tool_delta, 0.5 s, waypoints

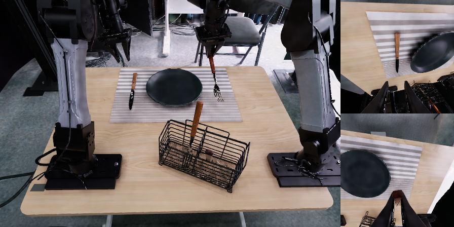R 140 404 637, 6 99 11, 99 -7 14, 15. L -164 426 641, 17 96 -24, 98 -18 1, 34. Camera 552, 0 75 67, 100 -1 0

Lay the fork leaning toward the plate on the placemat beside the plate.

R516523566487491514497 L500500500500500500499
